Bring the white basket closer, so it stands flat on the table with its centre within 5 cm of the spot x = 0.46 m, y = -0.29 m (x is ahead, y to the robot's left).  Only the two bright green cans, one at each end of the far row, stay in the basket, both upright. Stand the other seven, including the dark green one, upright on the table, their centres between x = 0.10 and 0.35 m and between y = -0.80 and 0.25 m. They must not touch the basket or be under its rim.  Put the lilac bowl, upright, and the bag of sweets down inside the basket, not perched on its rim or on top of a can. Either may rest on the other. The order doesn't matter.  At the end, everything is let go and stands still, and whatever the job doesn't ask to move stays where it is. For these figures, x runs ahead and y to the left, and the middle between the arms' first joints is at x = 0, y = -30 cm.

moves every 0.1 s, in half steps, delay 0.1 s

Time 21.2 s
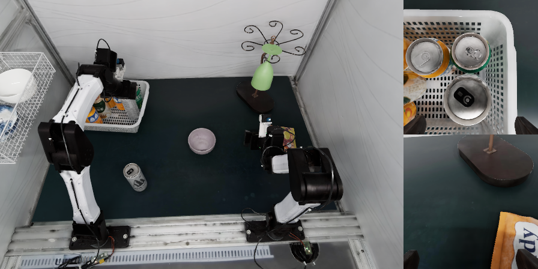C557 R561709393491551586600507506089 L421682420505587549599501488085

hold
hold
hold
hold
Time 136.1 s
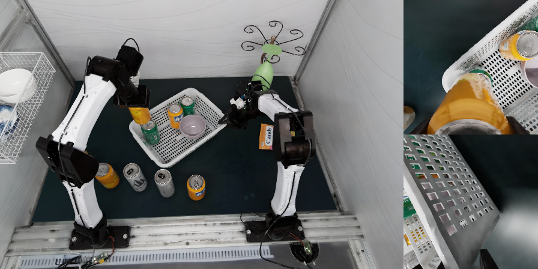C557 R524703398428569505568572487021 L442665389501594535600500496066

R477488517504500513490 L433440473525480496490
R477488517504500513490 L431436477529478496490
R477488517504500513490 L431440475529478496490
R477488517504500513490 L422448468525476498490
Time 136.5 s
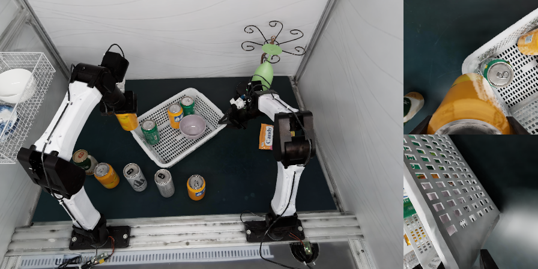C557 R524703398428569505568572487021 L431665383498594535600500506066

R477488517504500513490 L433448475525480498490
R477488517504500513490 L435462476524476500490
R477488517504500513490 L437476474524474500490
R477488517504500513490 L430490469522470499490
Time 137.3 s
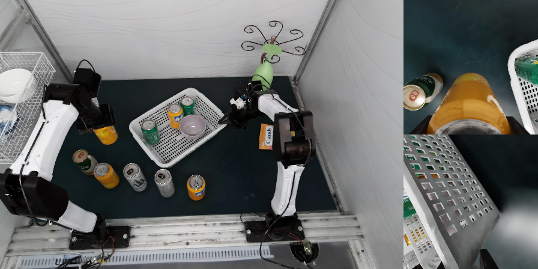C557 R524703398428569505568572487021 L413671371489594533596501529066

R477488517504500513490 L477518505516476502490
R477488517504500513490 L480516511520476503490
R477488517504500513490 L483518518522476503490
R477488517504500513490 L485538518520474503490
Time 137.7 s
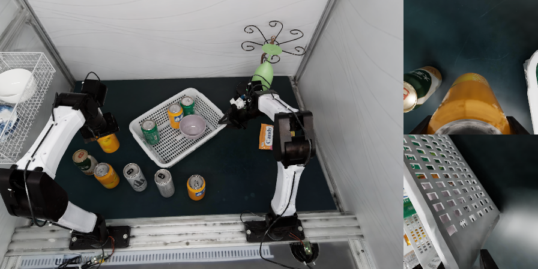C557 R524703398428569505568572487021 L412683369486595527592502540066

R477488517504500513490 L485522516518478503490
R477488517504500513490 L489520521520480503490
R477488517504500513490 L488522524519482505490
R477488517504500513490 L488530522516484504490
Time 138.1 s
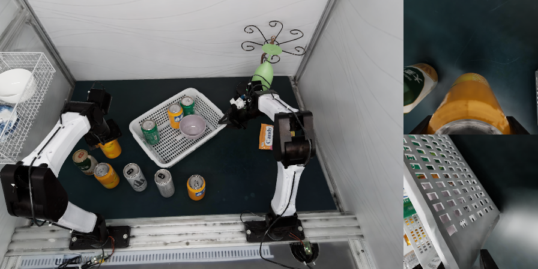C557 R524703398428569505568572487021 L411693368484595526588502548066

R477488517504500513490 L489524521514486504490
R477488517504500513490 L490516523516490504490
R477488517504500513490 L490506523517492505490
R477488517504500513490 L489502521515494506490
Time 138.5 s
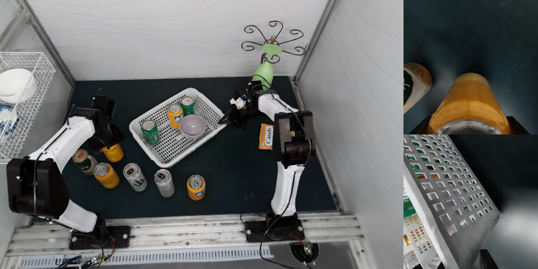C557 R524703398428569505568572487021 L411700368483595524585502552066

R477488517504500513490 L489498519515496506490
R477488517504500513490 L489498519513498506490
R477488517504500513490 L489496517513498506490
R477488517504500513490 L489496517513498506490
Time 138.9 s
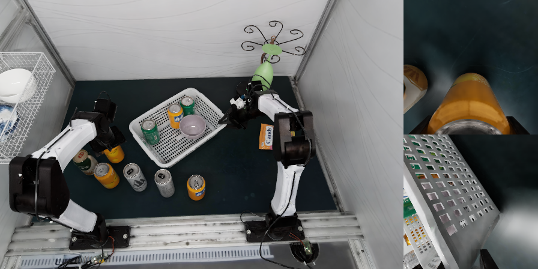C557 R524703398428569505568572487021 L411703368482595525585502553066

R477488517504500513490 L489496517513498506490
R477488517504500513490 L490494515513498506490
R477488517504500513490 L490494515513498506490
R477488517504500513490 L490494515511498506490
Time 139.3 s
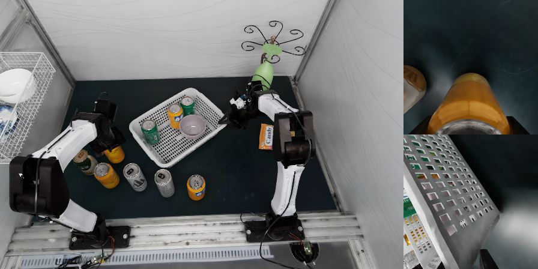C557 R524703398428569505568572487021 L411704368482595525585502553066

R477488517504500513490 L489494517511498506490
R477488517504500513490 L489494517511498506490
R477488517504500513490 L489494517511498506490
R477488517504500513490 L489494517511498506490
R477488517504500513490 L491494517511498506490
R477488517504500513490 L492494515511498506490
R477488517504500513490 L492494515511498506490
R477488517504500513490 L490494515511498506490
R477488517504500513490 L489494517511498506490
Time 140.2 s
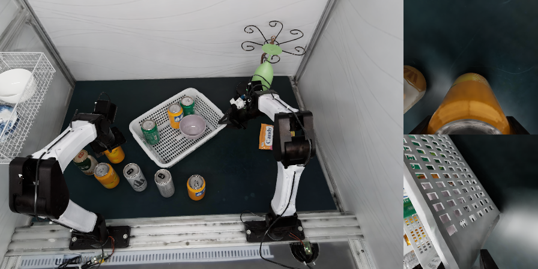C557 R524703398428569505568572487021 L411704368482595526585501553066

R477488517504500513490 L489494517509498505490
R477488517504502513490 L494496511509498505517
R477488517504500513490 L497496506509498505517
R477488517504500513490 L497496504509498505513
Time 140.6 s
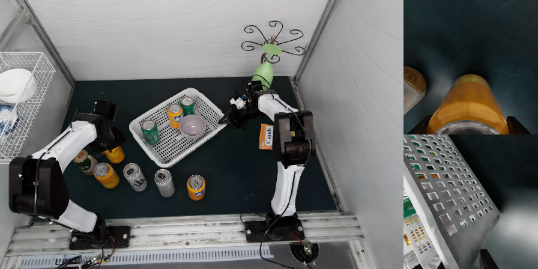C557 R524703398428569505568572487021 L410704370481594528585501553081

R477488517504500513490 L499494496
R477488517504500513490 L504454490
R477488517504500513490 L506416487
R477488517504500513490 L537394483503498496500
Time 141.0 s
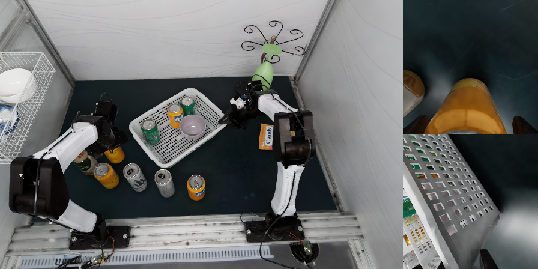C557 R524703398428569505568572487021 L411704369480594528584502554081

R477488517504500513490 L564384482505494491500
R477488517504500513490 L583422472502492486500
R477488517504500513490 L588460469499490484500
R477488517504500513490 L580486468497488483500
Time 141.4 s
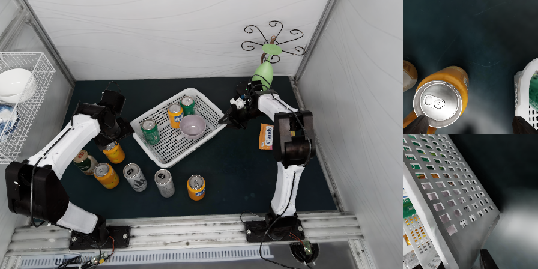C557 R524703398428569505568572487021 L423691370484593533585496553081

R477488517504500513490 L581498476497486481500
R477488517504500513490 L583506487499486480500
R477488517504500513490 L578510492499486480500
R477488517504500513490 L562518502501488482500
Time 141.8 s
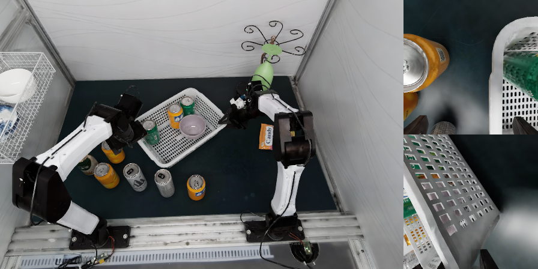C557 R524703398428569505568572487021 L436693368489594531582491557081

R477488517504500513490 L543520507500490486500
R477488517504500513490 L531524507502494490500
R477488517504500513490 L520520501499496492500
R477488517504500513490 L515520496499498494500
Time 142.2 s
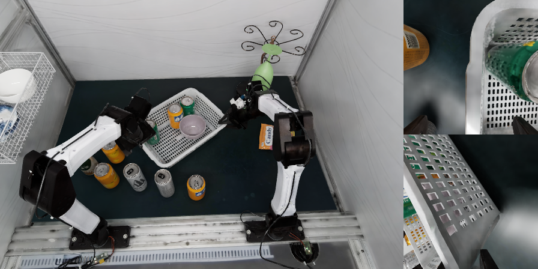C557 R524703398428569505568572487021 L441697370492594532579486560081

R477488517504500513490 L509518497
R477488517504500513490 L505518497
R477488517504500513490 L505518497
R477488517504500513490 L503518496
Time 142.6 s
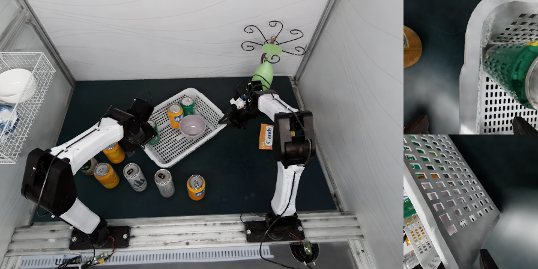C557 R524703398428569505568572487021 L442700371493594533578485560081

R477488517504500513490 L503518496
R477488517504500513490 L501518494
R477488517504500513490 L501512492
R477488517504500513490 L502506490
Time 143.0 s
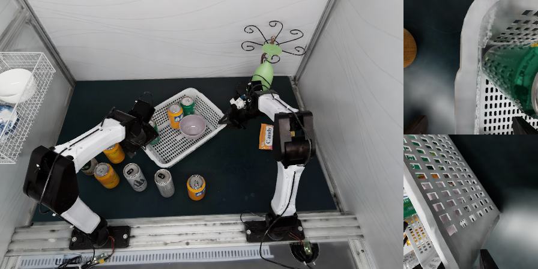C557 R524703398428569505568572487021 L442703371493594533578485560081

R477488517504500513490 L502502490
R477488517504500513490 L502500488494502499500
R477488517504500515490 L500500490
R477488517504500513490 L500500490
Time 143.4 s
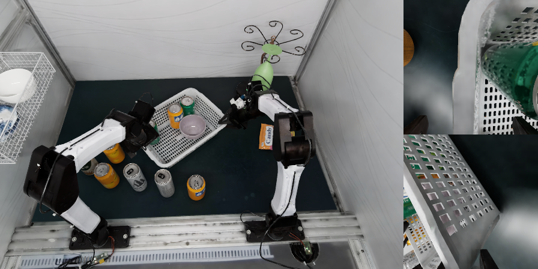C557 R524703398428569505568572487021 L443703371494594533578484560081

R477488517504500513490 L497500491
R477488517504500513490 L497500491
R477488517504500513490 L497500491
R477488517504500513490 L499500492
R477488517504502513490 L499500492
R477488517504500513490 L499498492
R477488517504500513490 L499498494
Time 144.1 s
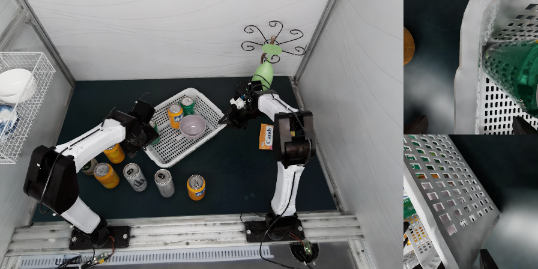C557 R524703398428569505568572487021 L443703371494595532578485560081

R477488517504500513490 L499498496
R477488517504500513490 L499498496
R477488517504500513490 L499498496
R477488517504500513490 L499498496
R477488517504500513490 L499498496
R477488517504500513490 L499498496
R477488517504500515490 L499498496
R477488517504502513490
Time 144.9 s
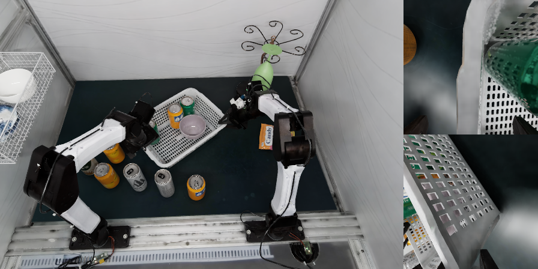C557 R524703398428569505568572487021 L443703370494595531579485560081

R477488517504500513490
R477488517504500513490
R477488517504500513490 L502496502
R477488517504500513490 L502496502502500500460
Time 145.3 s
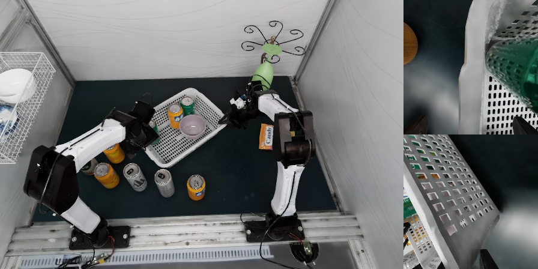C557 R524703398428569505568572487021 L442703370494595531579486560081

R477488517504500513490 L502496502502500500460
R477488517504500513490 L500496502502500500460
R477488517504500513490 L499496504502500500460
R477488517504500515490 L499496504502500500467
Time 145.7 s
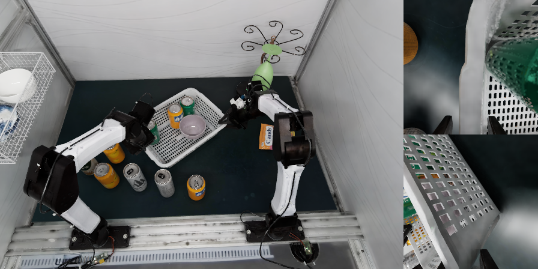C557 R524703398428569505568572487021 L443703371495595532578484560015

R477488517504500513490 L494498499500500502486
R477488517504500513490 L494498499500500502486
R477488517504500515490 L496498499500500502486
R477488517504500513490 L496498497
R477488517504500513490 L496498497
R477488517504500515490 L496498497
R477488517504500515490 L496498497
R477488517504500513490 L496498497
R477488517504500513490 L496498499
R477488515504502515490 L496498501
R477488515504502513490 L495498503500504502490
R479488515504506513490 L494498511500506502490
R480488513504508513490 L493498517500508502490
R482488511504512513490 L492498527500512502490
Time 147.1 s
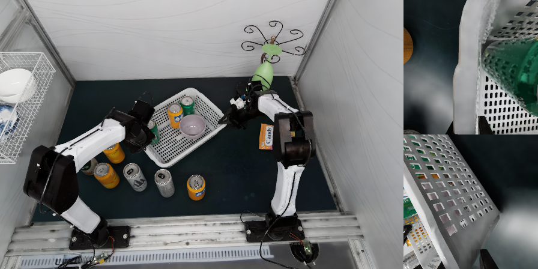C557 R524703398428569506568572486021 L443703371496595532579484560014

R484488512504514513490 L491498533499516504490
R484488510504514513490 L492498539499518504490
R487488508504516513490 L493498543499518504490
R487488506504516511490 L493500545500518502490
